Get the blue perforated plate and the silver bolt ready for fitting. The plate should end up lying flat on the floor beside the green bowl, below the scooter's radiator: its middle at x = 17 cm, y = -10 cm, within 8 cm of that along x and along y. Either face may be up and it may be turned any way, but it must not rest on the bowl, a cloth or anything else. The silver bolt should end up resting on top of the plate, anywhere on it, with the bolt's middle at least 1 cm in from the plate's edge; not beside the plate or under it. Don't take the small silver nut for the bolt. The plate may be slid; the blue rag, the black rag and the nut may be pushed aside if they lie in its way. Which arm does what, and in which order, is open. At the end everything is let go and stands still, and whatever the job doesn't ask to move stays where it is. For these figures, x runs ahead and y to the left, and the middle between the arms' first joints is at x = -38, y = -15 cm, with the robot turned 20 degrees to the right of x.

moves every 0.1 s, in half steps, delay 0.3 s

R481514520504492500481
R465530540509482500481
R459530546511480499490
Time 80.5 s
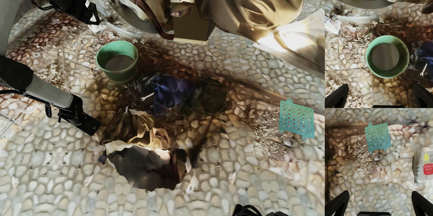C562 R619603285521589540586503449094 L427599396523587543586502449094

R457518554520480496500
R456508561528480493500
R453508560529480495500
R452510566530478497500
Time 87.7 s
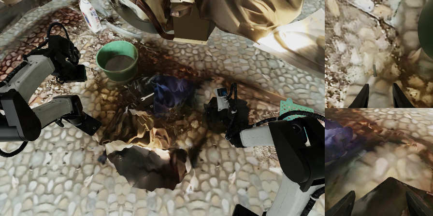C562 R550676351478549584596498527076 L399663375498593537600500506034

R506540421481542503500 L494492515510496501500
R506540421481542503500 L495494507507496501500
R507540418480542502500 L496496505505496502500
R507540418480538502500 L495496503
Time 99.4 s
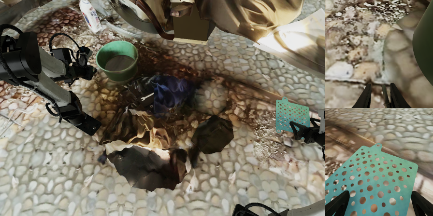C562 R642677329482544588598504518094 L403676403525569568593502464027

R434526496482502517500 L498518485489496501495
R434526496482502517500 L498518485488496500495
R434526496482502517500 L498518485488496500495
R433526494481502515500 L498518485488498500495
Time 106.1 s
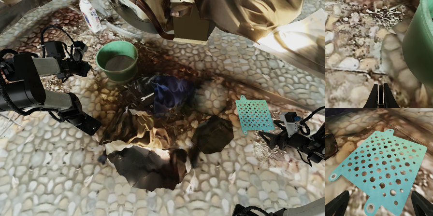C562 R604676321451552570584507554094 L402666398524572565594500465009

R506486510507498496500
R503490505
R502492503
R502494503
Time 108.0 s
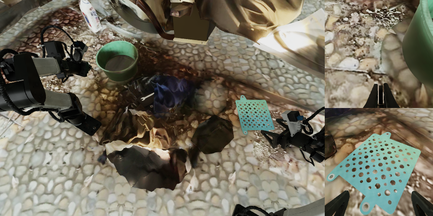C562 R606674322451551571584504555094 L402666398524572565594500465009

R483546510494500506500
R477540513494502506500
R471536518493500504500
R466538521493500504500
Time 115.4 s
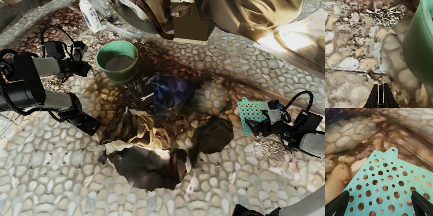C562 R595676333459554573588504547094 L402666398524572565594500465009

R522480444510490497500
R516482450510488497500
R508478461510488497500
R501486472510490497500
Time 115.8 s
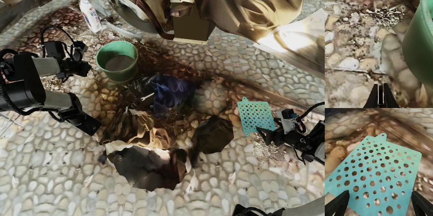C562 R604677324460554574589503545094 L402666398524572565594500465009

R491494484508492498500
R490502487507492501500
R488512486507494501500
R485518485504494503500
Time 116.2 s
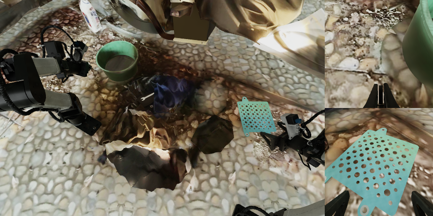C562 R607677320459553574588501547094 L402666398524572565594500465009

R484524484502496503500
R486524483
R483528482495498503500
R480534481493498504500
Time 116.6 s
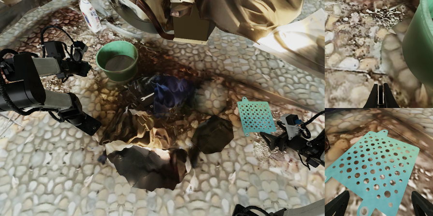C562 R606677321458551575587500549094 L402666398524572565594500465009

R484534479492500502500
R483532482491500500500
R482532485488502500500
R482532485488502500500
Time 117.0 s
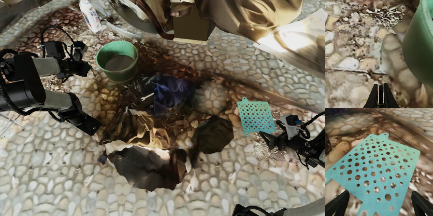C562 R606677322456547576586500550094 L402666398524572565594500465009

R481534483488502500500
R484534479487502501500
R484534479487500501500
R484534479487500501500
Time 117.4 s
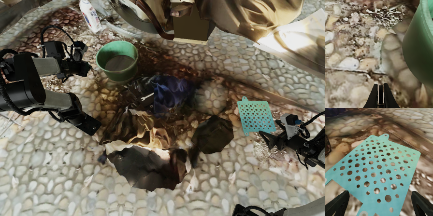C562 R606677322455546577586500550094 L402666398524572565594500465009

R484532479487500498500
R485532481487500498500
R487532480487500498500
R478534480487500498500
R468534483487500498500
R466534484487500498500
R470534487487500498500
R476534486486502499500
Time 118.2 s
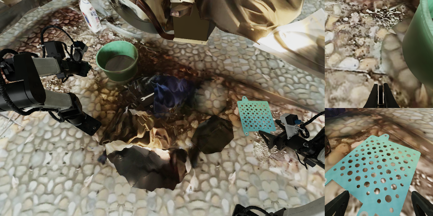C562 R605677323455546577587500550094 L402666398524572565594500465009

R476534486486502499500
R477534488486502499500
R475534489486500499500
R474534489486500499500
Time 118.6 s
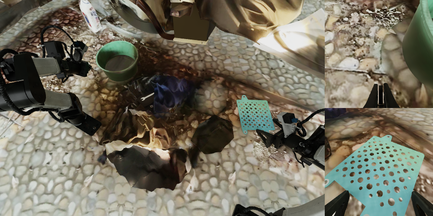C562 R603677324455546577586500550094 L402666398524572565594500465009

R475534491487500498500
R474534494487500498500
R473534497488500500500
R474534498486500499500
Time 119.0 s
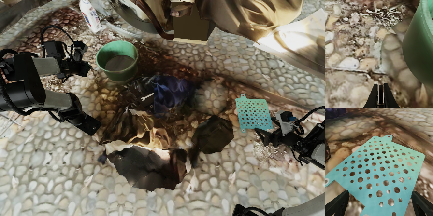C562 R602677326455546577586500551094 L402666398524572565594500465009

R472534499486500499500
R473534501486500499500
R472534504486500499500
R473534506486500499500
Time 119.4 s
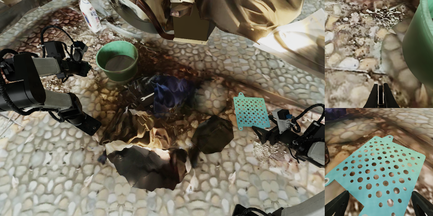C562 R599677328455546576586500551094 L402666398524572565594500465009

R473534506486500499500
R472534507486500499500
R472534507486500499500
R470534508486500499500
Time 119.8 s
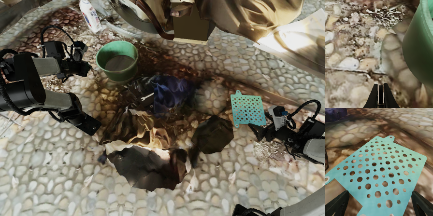C562 R596677332453546576585500552094 L402666398524572565594500465009

R468534509486502499500
R468534509486502499500
R470534508484502500500
R471536509484502500500
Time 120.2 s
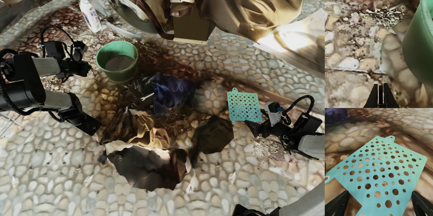C562 R593677336452546575584500554094 L402666398524572565594500465009

R470536508486502499500
R469536506486502499500
R468536504484502500500
R468536504484502500500
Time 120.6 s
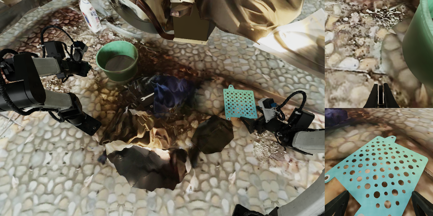C562 R589677340452546575584500554094 L402666398524572565594500465009

R468536504484500500500
R467536502484500500500
R467536502485500502500
R464536502485502502500
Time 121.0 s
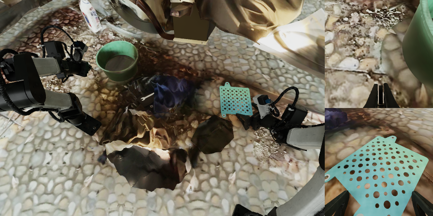C562 R585677344452546574584500555094 L402666398524572565594500465009

R464536502485502502500
R472536495484502500500
R475536491484500500500
R478538489484500500500
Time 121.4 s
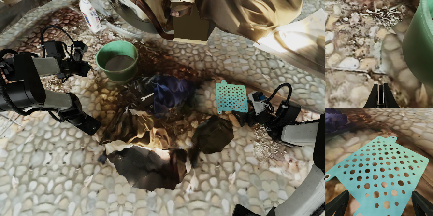C562 R581677348451546574584500555094 L402666398524572565594500465009

R476538490485500502500
R477538488485500502500
R477538488484500500500
R474538487484500500500
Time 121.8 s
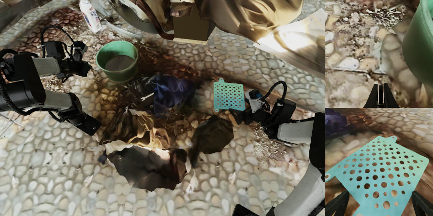C562 R578677350452546575584500554094 L402666398524572565594500465009

R471538489484500500500
R476538486484498500500
R483538482485498502500
R486538478485498502500
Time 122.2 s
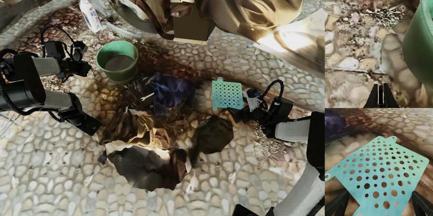C562 R576677351452546575584500554094 L402666398524572565594500465009

R487538477485498502500
R487538477485498502500
R487538477484498500500
R487538477484498500500
R487538477485498502500
R487538477484498500500
R484538479485496502500
R481538483485496502500
R477538488485496502500
R474538489484496500500
R469538490484498500500
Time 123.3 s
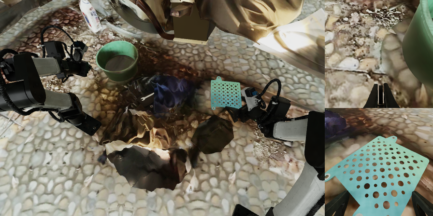C562 R575677352452546575584500554094 L402666398524572565594500465009

R467540491484500500500
R467540491484500500500
R467540493484500500500
R466540496484502500500
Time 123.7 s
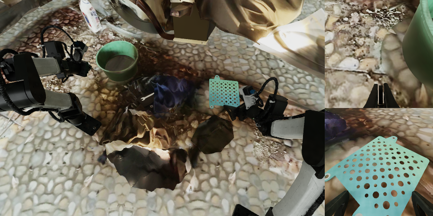C562 R573677354452546575584500554094 L402666398524572565594500465009

R466540496484502500500
R464540497484504500500
R464540497484504500500
R464540497484504500500
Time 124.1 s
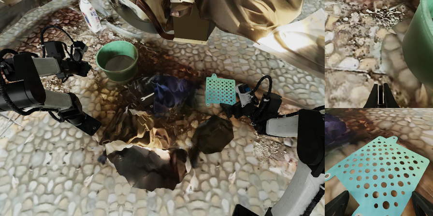C562 R569677357453546575585500553094 L402666398524572565594500465009

R465542499484506500500
R465542499484506500500
R465542499484506500500
R467542498481506499500
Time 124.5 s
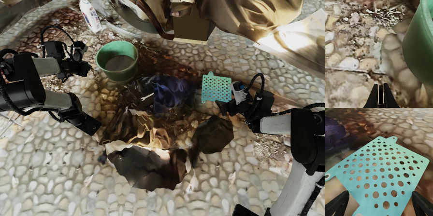C562 R564677360455546577586500551095 L402666398524572565594500465009

R467544498481506499500
R467546498481506499500
R469546497481504499500
R468548495481504499500
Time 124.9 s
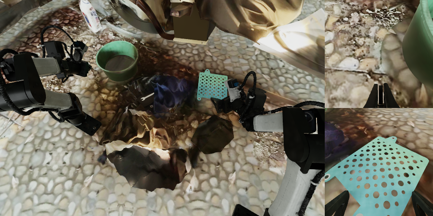C562 R560677364458545578588500548095 L402666398524572565594500465009

R468548495481504499500
R468550495481506499500
R468550495479506500500
R468552495478504498500
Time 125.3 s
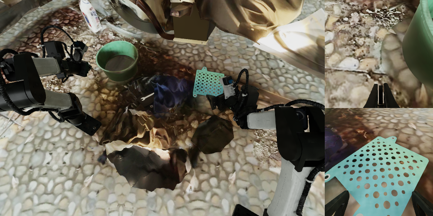C562 R555677368460545580590500544095 L402666398524572565594500465009

R468552495478504498500
R471554493478502498500
R474554489478502498500
R476554486478500498500
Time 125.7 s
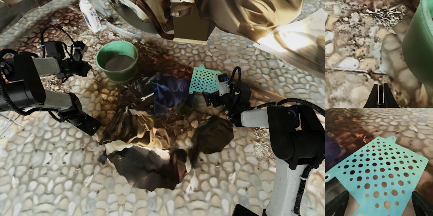C562 R551677372464545582591500540095 L402666398524572565594500465009

R482554480478498498500
R484554479478498498500
R482554480478496498500
R480556484478496498500
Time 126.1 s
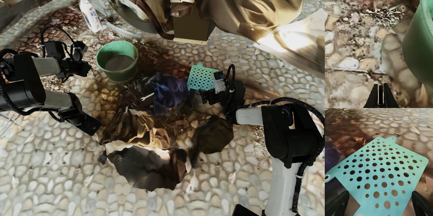C562 R548677375466545583593500538095 L402666398524572565594500465009

R477556483478496498500
R481556478478496498500
R485556474477496496500
R488556470477494496500
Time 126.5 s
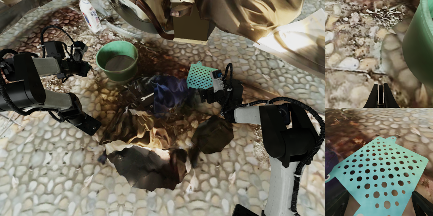C562 R547677376467545583593500537095 L402666398524572565594500465009

R488556470478494498500
R488556470478494498500
R488556470478494498500
R488556470478494498500
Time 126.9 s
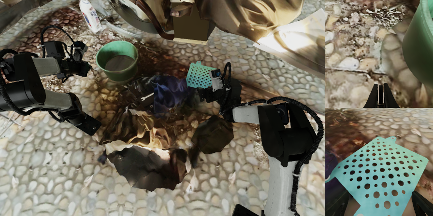C562 R546677377468545583593500536095 L402666398524572565594500465009

R488556470478494498500
R485556474478494498500 L506490483500502500500
R481556478477494496500 L511480466499506503500
R476556481477494496500 L515472453501508502500
R472556483477494496500 L517474445498510501500
R472556486477494496500 L521484438492512498500
R471556489479494496500 L526490435489514497500
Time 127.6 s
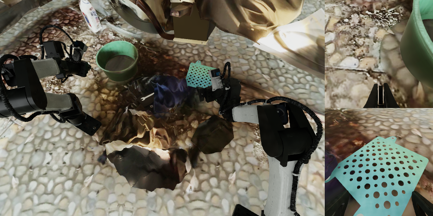C562 R545677378468545583593500536095 L403664397524571566594501465009

R469556490479492496500 L529486436489514497500
R468556492479492496500 L532476439494516497500
R467556493479492496500 L540468441494516497500
R465556494479492496500 L550458442496518497500
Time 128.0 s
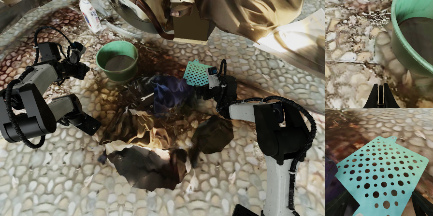C562 R542677381468546583593500536095 L404660389525571566592503462009

R465556494479490496500 L555458451496518497500
R465556494479490496500 L556464457494514497500
R465558494479488496500 L546474468492506498500
R462558494479488496500 L538478477493500499500
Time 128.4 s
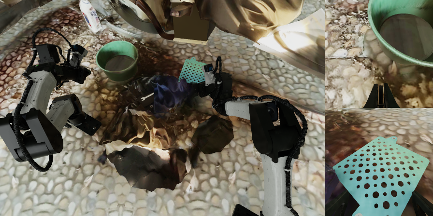C562 R538677385467546583593500537095 L410655381530571564589503454009

R462558494479486496500 L529476486497496499500
R461558492479486496500 L524472494500492500500
R459558493479484496500 L523470501502492499500
R458560491479484496500 L524468503502492499500
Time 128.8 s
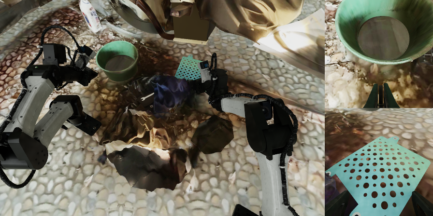C562 R534677389466546582592500538095 L420652376538572558583501444009

R456560490479482496500 L526466506503492498500
R455562489479482496500 L530464509504492500500
R455562489479482496500 L533464509504492500500
R452562488479480496500 L537462514506492499500
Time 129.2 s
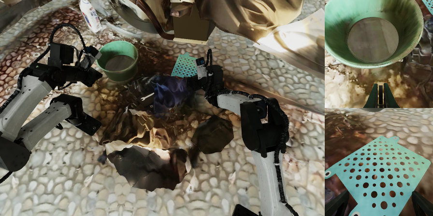C562 R530677394464546581592500540095 L425651373540574554580500440009

R452562488479480496500 L542456518509490495500
R452564488479480496500 L547452519510492494500
R456564483479482496500 L564448524512494493500
R461564478479482496500 L577446528513496490500
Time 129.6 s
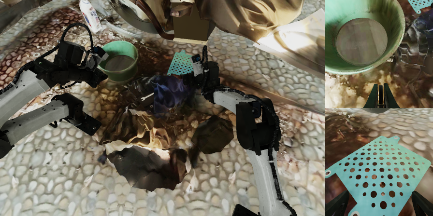C562 R526677398462547580590500543095 L432650370541577550577500436009

R468564472479484496500 L588450536513496490500
R473564467479486496500 L592450543514496488500
R476564465481486495500 L568452540515494485500
R485534476484488495500 L565454544516494484500
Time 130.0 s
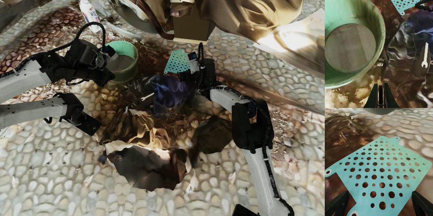C562 R522677401461547579589500545095 L442648369542579546573501432009

R490506487486490496500 L567458543516496484500
R493492492489492497500 L571460541515498485500
R498478480491492496500 L579468548513498486500
R503462469495492496500 L585472554512500484500
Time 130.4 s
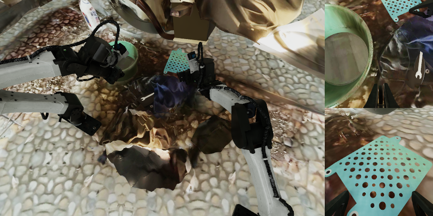C562 R522677401461548578589500545095 L451648372542579545572501430009

R511456457498494497500 L597474563514502483500
R520450450498496497500 L602476565514504483500
R516448466 L580470549514504483500
R519442473505498502500 L580470549514506483500
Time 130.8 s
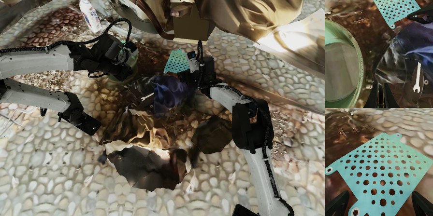C562 R523677399461552576589501545095 L460650377541580544571502429009

R523434471508500502500 L585472551512508484500
R520434475510500501500 L577476544511508487500
R528426476510502501500 L581482547511508487500
R535420476513504502500 L584482549511510487500
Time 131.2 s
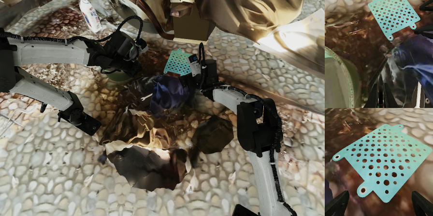C562 R524677392462556574589501545095 L470652383543579544570502429009

R533418482515504503500 L578482546509508488500
R539410480517506502500 L579490548509510488500
R544400480520506503500 L580496549509510488500
R540400485520506503500 L572496547509508488500
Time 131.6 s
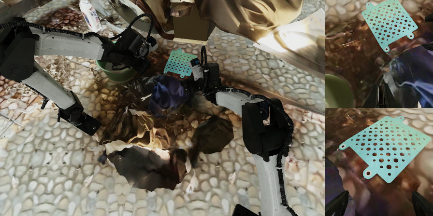C562 R527677385463559571589503545095 L479654388545579542567501426009

R541388487523506504500 L570508548509506488500
R539378488527506503500 L565510546509502488500
R535372485528504505500 L566514548510502490500
R527372503531504506500 L549502539510502490500
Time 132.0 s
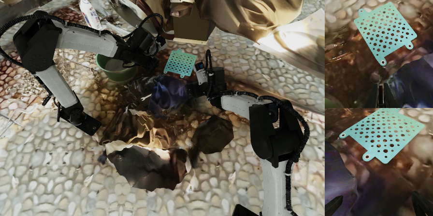C562 R531677378465562570591503542095 L487658393547579540565501424009

R522370511533504507500 L544496535510502490500
R521376509532502505500 L542492534509500488500
R522382502530502504500 L543498536509500488500
R522380506531502503500 L538502531509500491500
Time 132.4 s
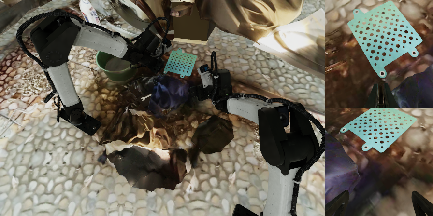C562 R535673373467564570592504540095 L493664397547579540564501423009

R519382510531502503500 L534500529509500491500
R518386513531502503500 L534494529509500491500
R518390513530502504500 L534492529509500491500
R519392510530502504500 L532492528509500491500
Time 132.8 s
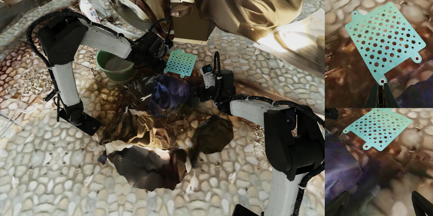C562 R537671369468563570592504539095 L496667399548578541564501423009

R519390510530502504500 L532494528507500492500
R517392514530500504500 L527492524507500492500
R512394518531500506500 L526488522507502492500
R513400520530500504500 L522486520507502492500
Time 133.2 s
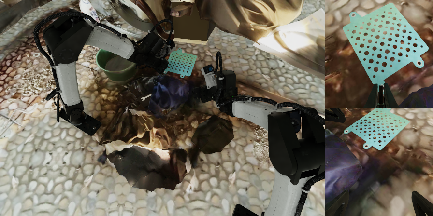C562 R538669368469563571593504538095 L498669400548578541564501423009

R511404519530500504500 L521486518507502492500
R511402519530500504500 L521486518507500492500
R511402519530500504500 L521486518508500493500
R507406521530498504500 L518488515506500494500
